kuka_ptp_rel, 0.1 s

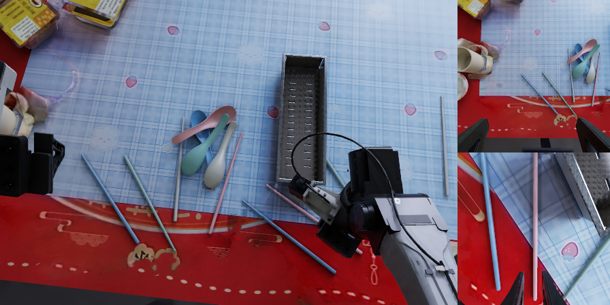R joints 7 86 53 -52 -8 -53, 255 -175 54, 7 14 -99, 87 -49 -1, 21. L joints 13 76 99 -85 5 12, 270 279 306, 47 1 -88, 0 -100 -2, 92. Camera 153 -3 754, 30 4 -95, 11 -99 -1

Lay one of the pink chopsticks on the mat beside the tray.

R: PTP_REL {A1 -0.05, A2 0.86, A3 -1.21, A4 1.79, A5 0.00, A6 0.05}
R: GRIP(21.5)
